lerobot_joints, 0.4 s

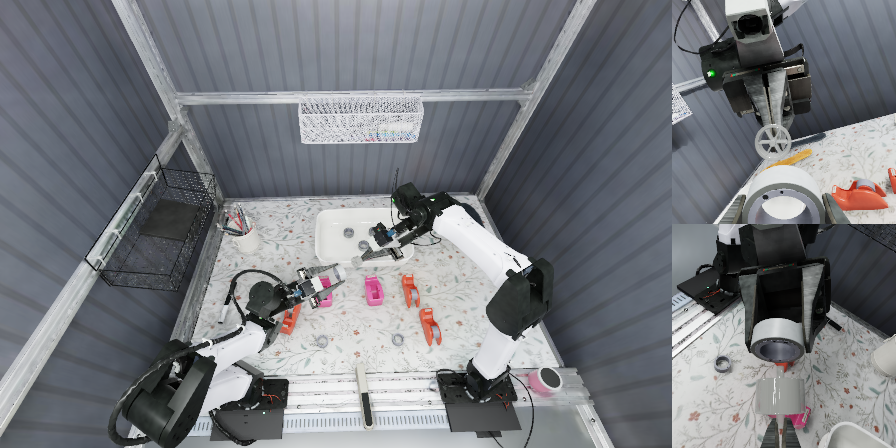R joints 27 103 99 -71 -61 -93, 261 -8 277, -30 84 -45, 84 46 28, 4. L joints -27 66 15 67 42 20, 225 65 260, 33 -92 18, -79 -38 -48, 43. Camera -121 66 886, 63 0 -77, -2 -100 -1
{"right_j1.pos": 26.9, "right_j2.pos": 103.2, "right_j3.pos": 98.6, "right_j4.pos": -71.3, "right_j5.pos": -61.5, "right_j6.pos": -93.3, "right_grip.pos": 4, "left_j1.pos": -27.2, "left_j2.pos": 66.4, "left_j3.pos": 15.4, "left_j4.pos": 67.1, "left_j5.pos": 41.8, "left_j6.pos": 19.6, "left_grip.pos": 45}

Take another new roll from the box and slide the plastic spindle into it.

{"right_j1.pos": 26.9, "right_j2.pos": 103.2, "right_j3.pos": 98.6, "right_j4.pos": -71.3, "right_j5.pos": -61.5, "right_j6.pos": -93.3, "right_grip.pos": 0, "left_j1.pos": -29.7, "left_j2.pos": 68.9, "left_j3.pos": 18.5, "left_j4.pos": 69.6, "left_j5.pos": 39.6, "left_j6.pos": 21.0, "left_grip.pos": 41}
